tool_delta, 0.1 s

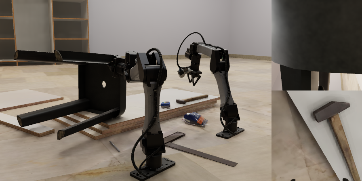R 380 282 1813, -6 98 20, -28 -21 94, 51. L -138 129 1450, -68 -16 72, -21 98 2, 8. Camera 503, 0 18 98, 100 0 0

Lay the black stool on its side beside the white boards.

R500500500500500500501 L514522500492508517540
